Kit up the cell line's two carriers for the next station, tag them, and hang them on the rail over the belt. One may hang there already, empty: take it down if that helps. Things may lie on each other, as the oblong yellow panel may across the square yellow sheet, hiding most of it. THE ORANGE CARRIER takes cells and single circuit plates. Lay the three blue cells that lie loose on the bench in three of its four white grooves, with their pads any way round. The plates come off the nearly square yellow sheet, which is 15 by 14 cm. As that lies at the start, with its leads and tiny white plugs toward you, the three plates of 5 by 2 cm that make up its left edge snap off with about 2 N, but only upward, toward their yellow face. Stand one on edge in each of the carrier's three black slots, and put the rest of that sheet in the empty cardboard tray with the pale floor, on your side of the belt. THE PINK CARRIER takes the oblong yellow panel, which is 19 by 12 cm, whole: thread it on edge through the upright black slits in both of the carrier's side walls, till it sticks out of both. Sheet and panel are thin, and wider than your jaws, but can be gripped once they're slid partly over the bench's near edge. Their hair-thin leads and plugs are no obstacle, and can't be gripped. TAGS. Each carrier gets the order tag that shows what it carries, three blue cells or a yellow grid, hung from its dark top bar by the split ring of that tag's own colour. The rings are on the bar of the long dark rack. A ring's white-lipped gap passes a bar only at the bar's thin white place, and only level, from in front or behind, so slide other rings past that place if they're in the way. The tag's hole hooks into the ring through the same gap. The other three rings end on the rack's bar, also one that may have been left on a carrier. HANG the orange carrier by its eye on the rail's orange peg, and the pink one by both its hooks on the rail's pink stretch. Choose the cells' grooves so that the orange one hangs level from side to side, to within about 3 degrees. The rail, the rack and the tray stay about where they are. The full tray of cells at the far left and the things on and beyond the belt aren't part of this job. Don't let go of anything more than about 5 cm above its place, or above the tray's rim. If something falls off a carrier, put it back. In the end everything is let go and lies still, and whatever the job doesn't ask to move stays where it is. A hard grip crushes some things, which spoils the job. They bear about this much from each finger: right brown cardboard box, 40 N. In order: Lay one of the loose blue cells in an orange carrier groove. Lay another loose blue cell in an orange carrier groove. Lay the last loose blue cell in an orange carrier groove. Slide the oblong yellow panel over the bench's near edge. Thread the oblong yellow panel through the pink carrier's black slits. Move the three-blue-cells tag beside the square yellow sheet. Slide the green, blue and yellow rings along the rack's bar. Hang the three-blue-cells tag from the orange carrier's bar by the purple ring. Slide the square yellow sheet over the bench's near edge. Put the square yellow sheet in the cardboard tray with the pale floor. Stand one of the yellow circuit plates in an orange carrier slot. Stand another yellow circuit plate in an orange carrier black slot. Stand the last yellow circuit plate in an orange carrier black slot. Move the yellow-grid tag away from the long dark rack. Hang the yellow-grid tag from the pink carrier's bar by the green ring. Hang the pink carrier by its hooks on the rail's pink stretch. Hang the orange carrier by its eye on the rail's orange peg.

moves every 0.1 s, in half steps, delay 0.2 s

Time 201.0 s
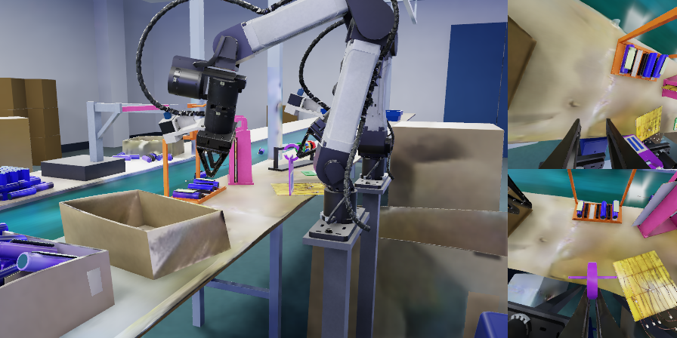C510 R525538498431571517522497598010 L476538470474590535516468594036

R375462473 L447450517521512554500
R375462471496500504491 L459460512514510545500
R374466477 L467470509509508533500
R372468481496498504491 L472480506506508524500
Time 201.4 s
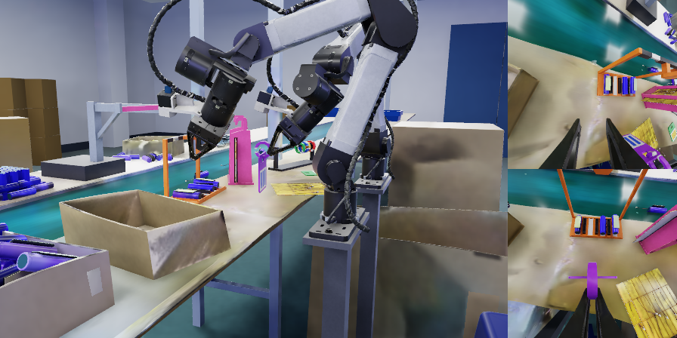C510 R505535497433570522527496596010 L471532472455577545526463589036

R375472495496498504491 L476486506504506518500
R380474504494500505491 L478490504501506516500
R400478507494498505491 L480492504501506516500
R416480503494496505491 L480492504501506516500
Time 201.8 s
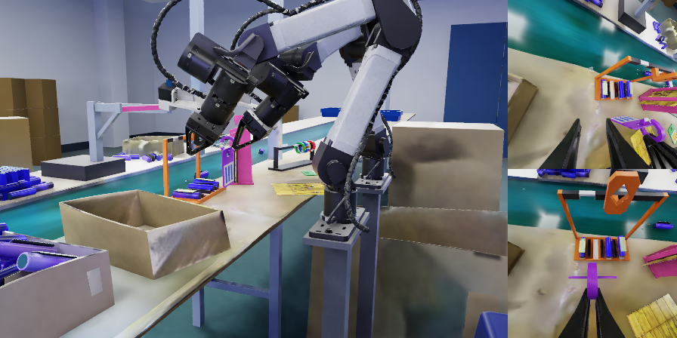C510 R483533499433570525531496595010 L470530473452574547528462588036

R429482496496494504491 L482492504501504514500
R433482494494494505491 L484492501501502510500
R438482497495496506491 L488494501501502506500
R442484501493498507491 L494498501
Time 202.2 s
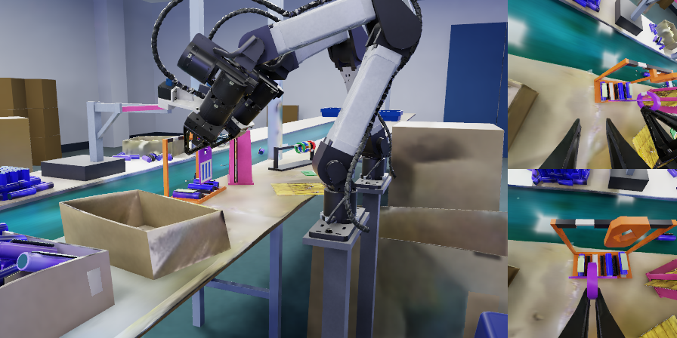C510 R474533502434571525532495595010 L468529473449571548532463587036

R457484494493498507491
R471482487493498507491
R480482482495496506491
R484482481495496506491
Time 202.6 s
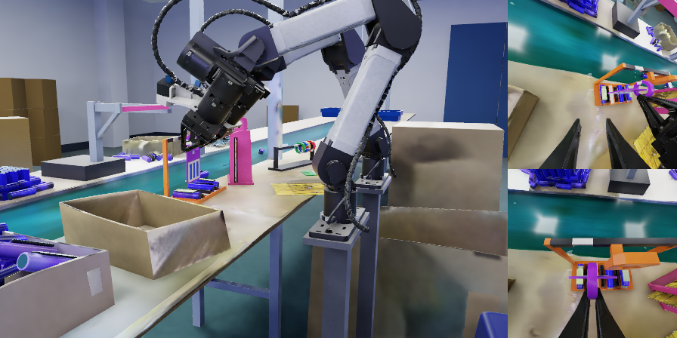C510 R469533504434571526532496594010 L467529473448570549533464587036

R486484481495498506491
R486484481493498507491
R487486485495498506491
R491492491496500504491
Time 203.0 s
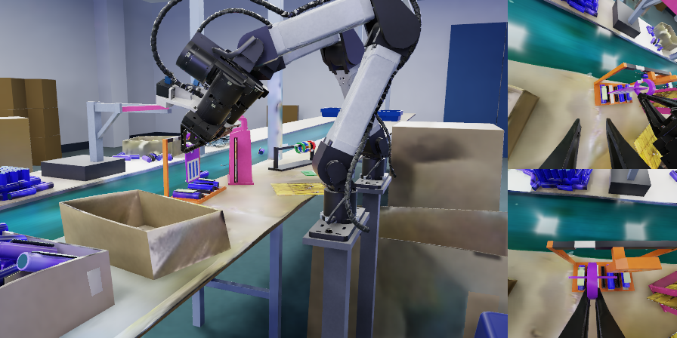C510 R468532504433570525532497595010 L467529473449570549533464587036

R495496492
R498498496
hold
hold
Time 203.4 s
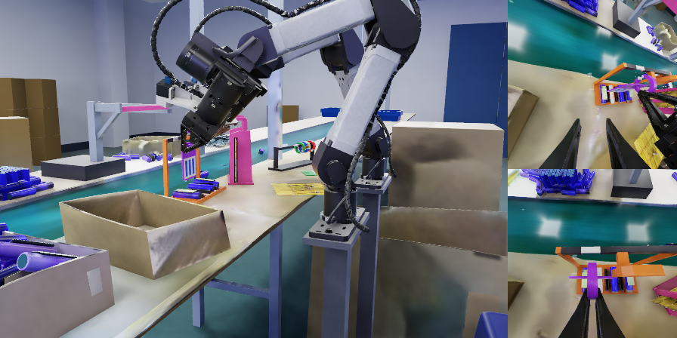C510 R466531503432569524532499595010 L467529473449570549533464587036

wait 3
R498500500
R494500501
R492500499498500500491
R492502501
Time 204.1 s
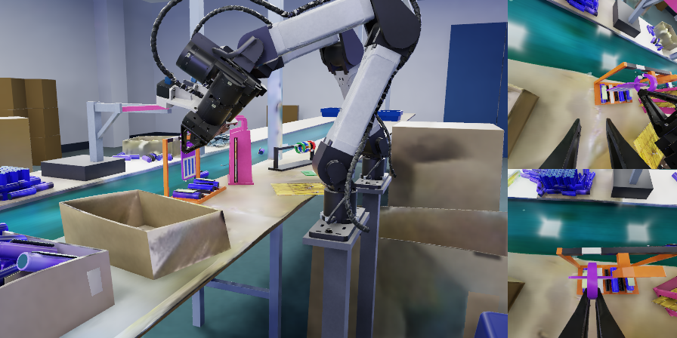C510 R466530502432569524532499595010 L468529473449571549533463587036

R492502501
R490500499498500502491
R492500501
R494500503
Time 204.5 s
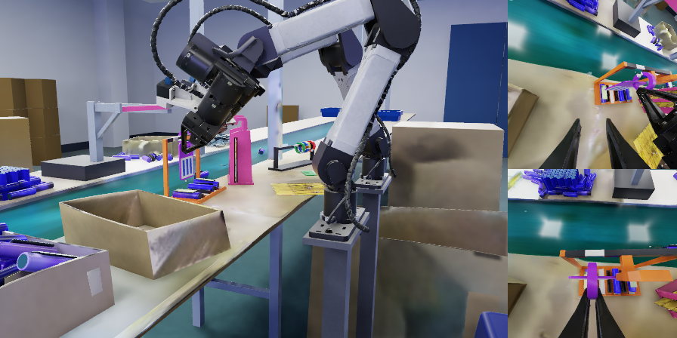C510 R465530501431569523532500595010 L468529473449571549533463587036

R494502503
R492502503
R490502505500502500491
R488502505
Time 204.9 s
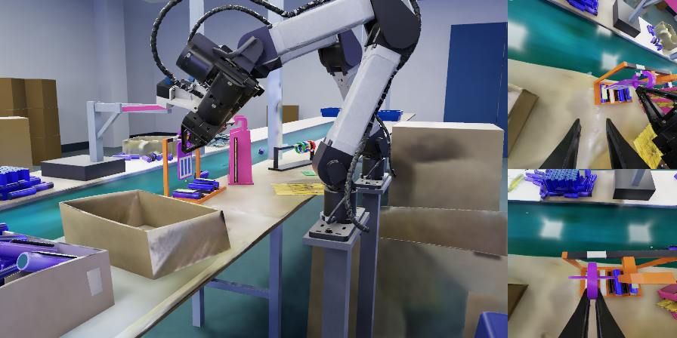C510 R464530501431569523532500595010 L468529473449571549533463587036

R489500507
R489502511
R489500511500504500491
R489502513
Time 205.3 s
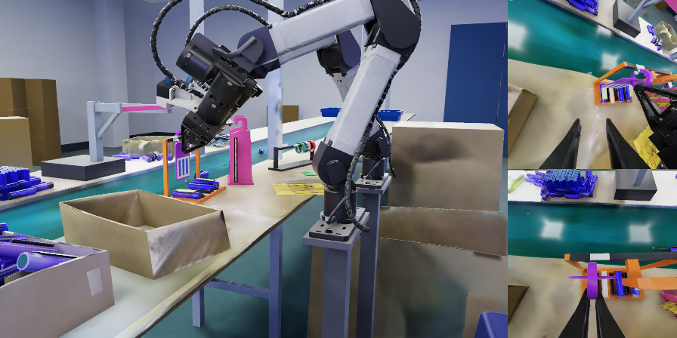C510 R463530501430568523532501595010 L468529473449571549533463587036

R493502511
R497504512
R497502512
R497502512
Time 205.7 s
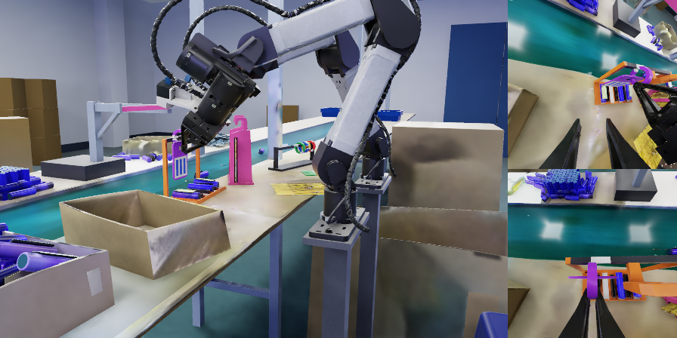C510 R462530501430568523532501595010 L468529473449571549533463587036

R497504512
R499502510
R499504508
R500502504
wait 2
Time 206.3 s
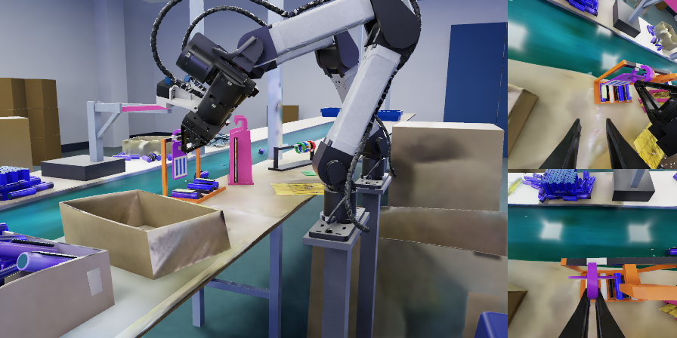C510 R461530502431568524534501594010 L467529473449571549533463587036

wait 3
R496500498
R492500501
R490500503498502502491
R488502503
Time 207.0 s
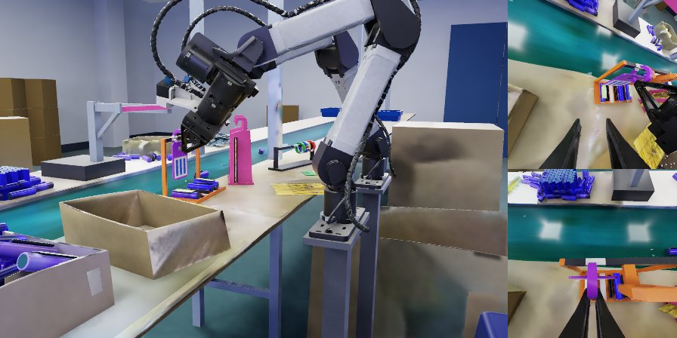C510 R461530502431568524534501594010 L467529473449571549533463587036

R486500505
R483500508
R483500508498502502491
R483500508
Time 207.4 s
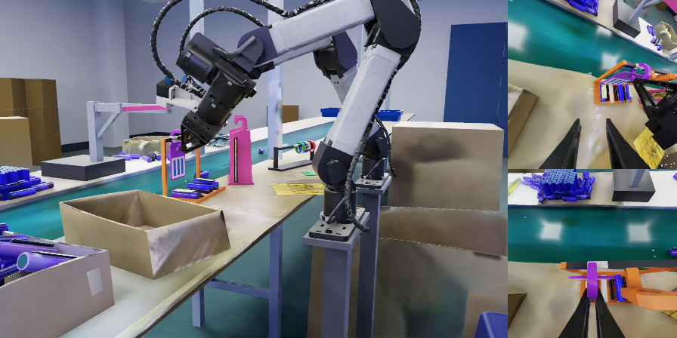C510 R459531503431568524534501594010 L467529473449571549533463587036

R488500503
R492500501
R496500498
R496498498
